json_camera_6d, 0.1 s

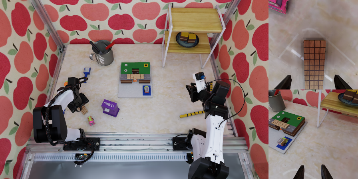R 296 -19 867, -36 -47 81, 91 -37 19, 28. L -338 100 1018, -11 35 93, 76 -57 31, 70. Camera 968, -1 -48 -87
{"right": {"position": [0.296, -0.019, 0.867], "rotation": [-0.206, -0.802, -0.560, 0.910, -0.367, 0.191], "gripper": 0.028}, "left": {"position": [-0.338, 0.100, 1.018], "rotation": [-0.641, -0.739, 0.209, 0.760, -0.573, 0.305], "gripper": 0.070}}

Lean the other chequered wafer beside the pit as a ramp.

{"right": {"position": [0.296, -0.019, 0.867], "rotation": [-0.206, -0.803, -0.560, 0.911, -0.367, 0.191], "gripper": 0.028}, "left": {"position": [-0.338, 0.101, 1.030], "rotation": [-0.629, -0.748, 0.213, 0.771, -0.567, 0.290], "gripper": 0.070}}
